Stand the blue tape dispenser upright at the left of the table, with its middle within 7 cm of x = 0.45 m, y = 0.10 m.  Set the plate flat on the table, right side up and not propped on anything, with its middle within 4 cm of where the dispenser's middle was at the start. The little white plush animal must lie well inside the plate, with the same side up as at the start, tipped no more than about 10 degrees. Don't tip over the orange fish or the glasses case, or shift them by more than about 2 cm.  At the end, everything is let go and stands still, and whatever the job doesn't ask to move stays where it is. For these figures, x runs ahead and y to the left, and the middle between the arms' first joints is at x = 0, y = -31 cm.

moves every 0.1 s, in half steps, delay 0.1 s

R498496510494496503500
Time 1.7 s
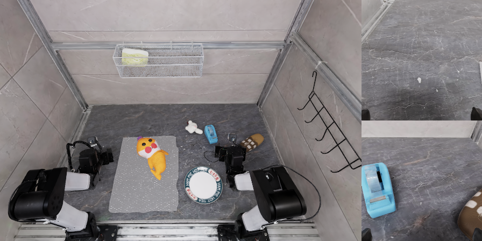C550 R562699378515536592599493487094 L396706375477550584597504524095

R496492522490492507500
R489476553474480516500
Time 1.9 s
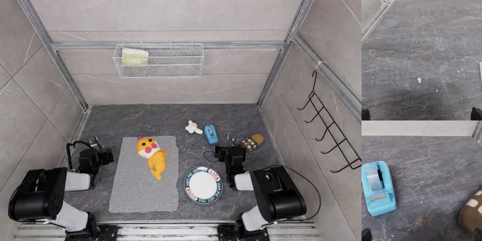C550 R562700378513538592599493489094 L396706375477550584597504524095

R485460581462470524500
R477458585447458531500
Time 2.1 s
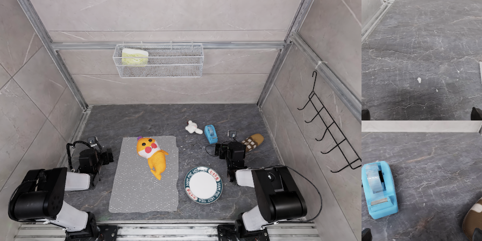C550 R562697384509543590600496492094 L396706375477550584597504524095

R466480566432450538500
R458526522415442540495
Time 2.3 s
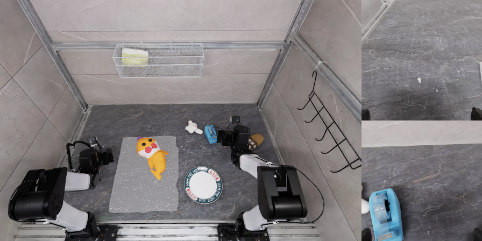C550 R562687395499547588600503500094 L396706375477550584597504524095

R454552485406438539495
R453560454410442538493
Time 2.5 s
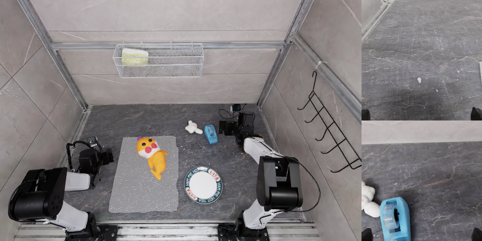C550 R561685402484560579599512511091 L396706375477550584597504524095

R453552442419448538500
R453554457435458532500
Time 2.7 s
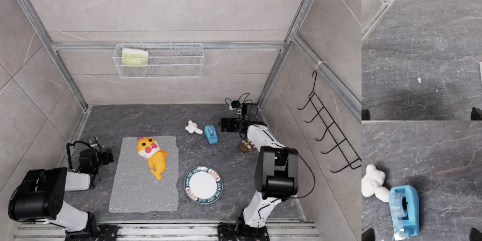C550 R560688403470572563595522520087 L396706375477550584597504524095

R454556479449468527500
R462548491466478520500
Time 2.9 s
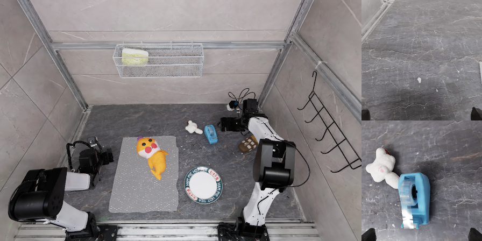C550 R557691402460577549591532524086 L396706375477550584597504524095

R470534497480486513500
R479514495488492508500
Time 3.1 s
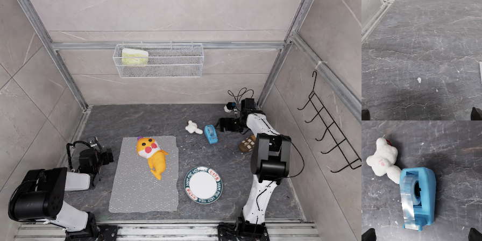C550 R556696402455579541589538525086 L396706375477550584597504524095

R486500499494494505500
R487496498497494506500
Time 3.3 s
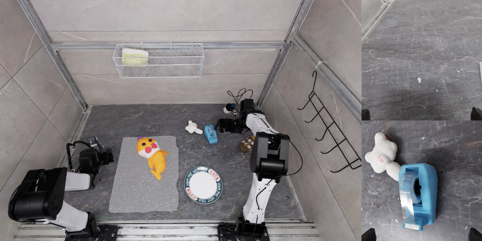C550 R555697402454580539589539525086 L396706375477550584597504524095

R487500498497494506500
R487502495496494504500
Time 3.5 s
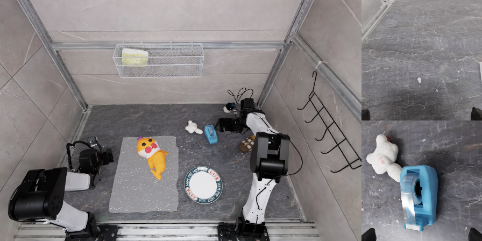C550 R555696403454580539588539525086 L396706375477550584597504524095

R487504495496496504500
R489504497497496503500
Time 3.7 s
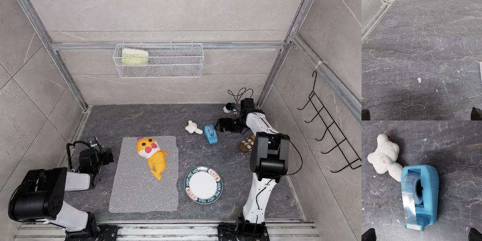C550 R555696402453580538588540526086 L396706375477550584597504524095

R490502498
R493500498
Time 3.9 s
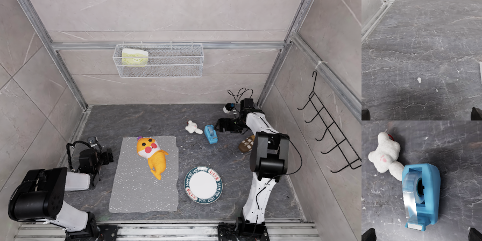C550 R554697402452580537588541526086 L396706375477550584597504524095

hold
hold
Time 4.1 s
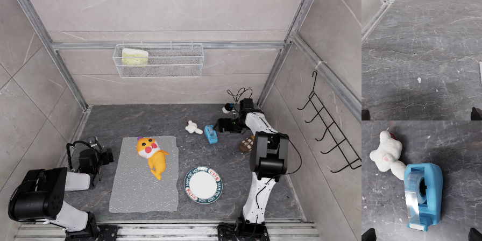C550 R554697402451579536587541526086 L396706375477550584597504524095

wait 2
R490508509
R478518517500504500500
R459540532500506500500
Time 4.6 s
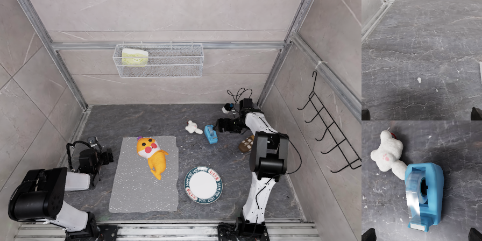C550 R553697402451579536587541527086 L396706375477550584597504524095

R448558547500510500500
R457572547501512499500
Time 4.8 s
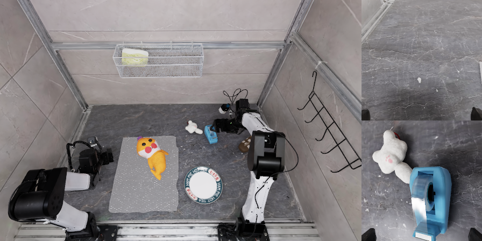C550 R548700404450579535586542528086 L396706375477550584597504524095

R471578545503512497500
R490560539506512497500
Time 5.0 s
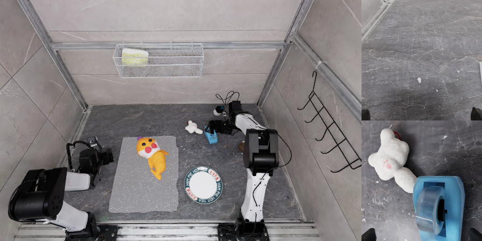C550 R543706406450580534586543527086 L396706375477550584597504524095

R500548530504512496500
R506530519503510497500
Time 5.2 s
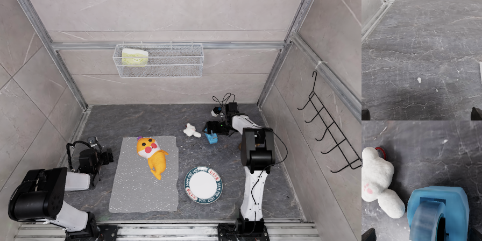C550 R541711409450579535586543526086 L396706375477550584597504524095

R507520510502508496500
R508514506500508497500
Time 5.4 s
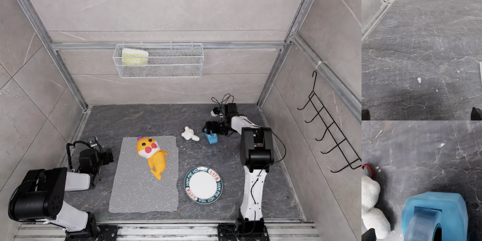C550 R541712410451579537587542526086 L396706375477550584597504524095

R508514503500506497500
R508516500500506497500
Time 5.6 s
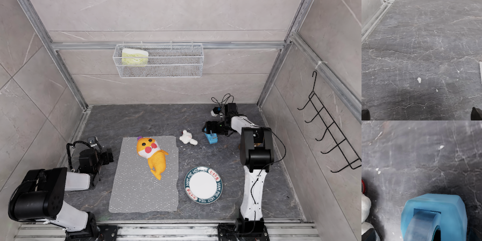C550 R541712410451579537587542526086 L396706375477550584597504524095

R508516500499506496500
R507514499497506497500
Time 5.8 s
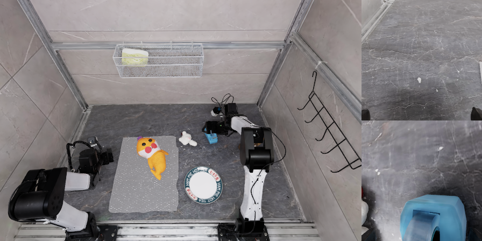C550 R542712411451579538587542526086 L396706375477550584597504524095

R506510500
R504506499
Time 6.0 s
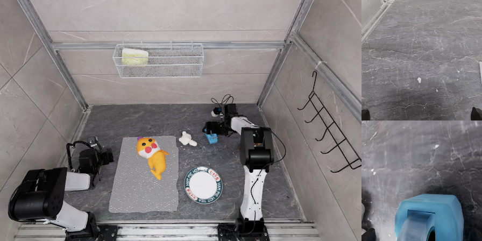C550 R542713411452579538588541524086 L396706375477550584597504524095

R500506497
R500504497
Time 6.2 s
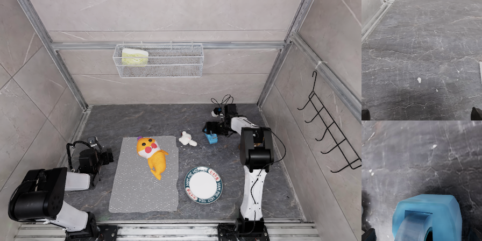C550 R542714411453579538588541523086 L396706375477550584597504524095

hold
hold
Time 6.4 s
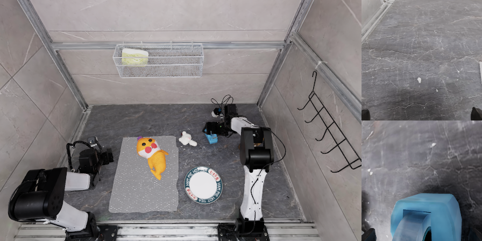C550 R542714411453580538588541523086 L396706375477550584597504524095

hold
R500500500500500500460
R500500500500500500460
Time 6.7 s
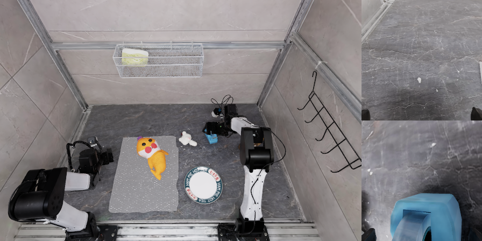C550 R542714411453580538588541523077 L396706375477550584597504524095

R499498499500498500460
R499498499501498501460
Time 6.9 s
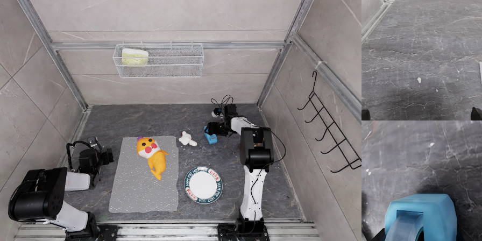C550 R543714411454580538589541523063 L396706375477550584597504524095

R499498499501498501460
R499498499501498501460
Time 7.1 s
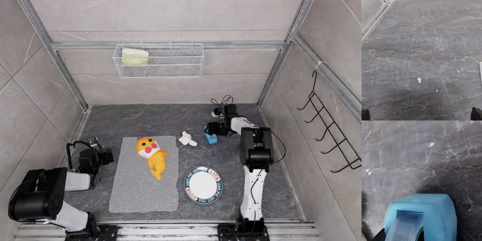C550 R543714411454580538589541523063 L396706375477550584597504524095

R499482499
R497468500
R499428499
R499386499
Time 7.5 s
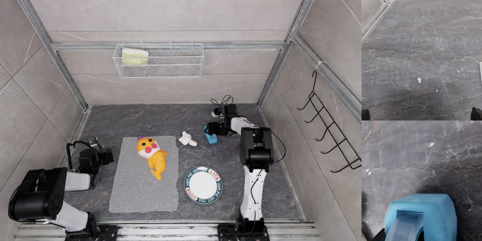C550 R543714410454580538589541522063 L396706375477550584597504524095

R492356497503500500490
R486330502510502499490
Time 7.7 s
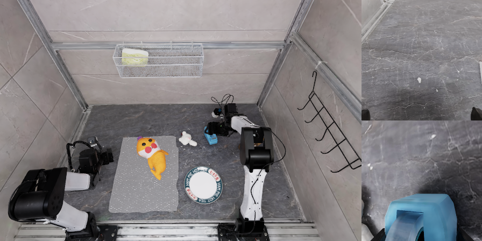C550 R543712409454582533589542520063 L396706375477550584597504524095

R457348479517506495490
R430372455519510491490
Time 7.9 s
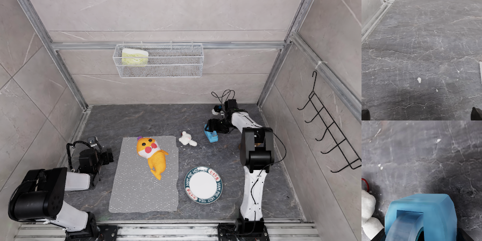C550 R542706408455583533589541520063 L396706375477550584597504524095

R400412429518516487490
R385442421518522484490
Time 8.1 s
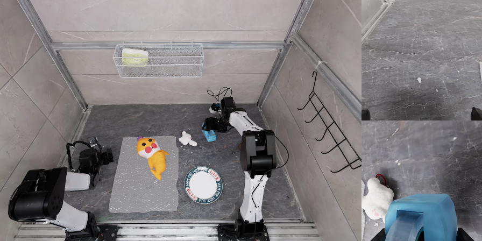C550 R535700402458584533591538520063 L396706375477550584597504524095

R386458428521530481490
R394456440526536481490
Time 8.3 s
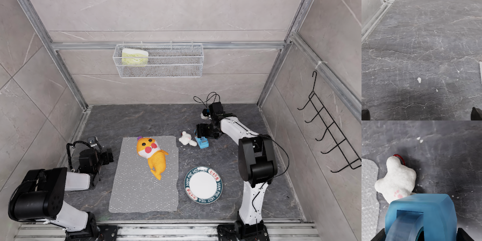C550 R524701391463588531593532519063 L396706375477550584597504524095

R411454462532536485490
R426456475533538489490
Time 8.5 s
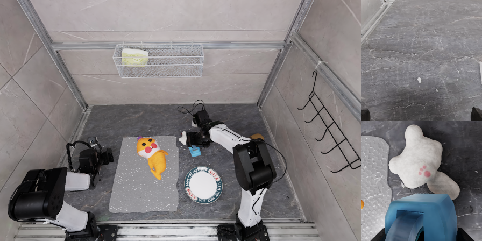C550 R514704382471590532596525516063 L396706375477550584597504524095

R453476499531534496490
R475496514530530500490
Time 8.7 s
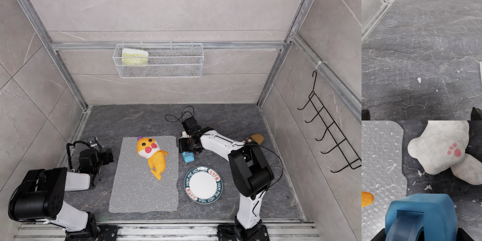C550 R506706376477591535597520513063 L396706375477550584597504524095

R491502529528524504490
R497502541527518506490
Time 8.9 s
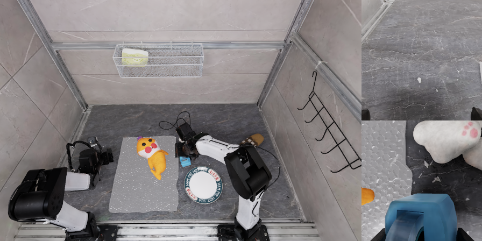C550 R505710373480591537598517509063 L396706375477550584597504524095

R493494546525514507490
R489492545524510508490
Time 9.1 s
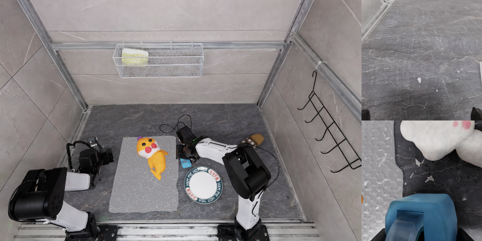C550 R505712373482590539598517506063 L396706375477550584597504524095

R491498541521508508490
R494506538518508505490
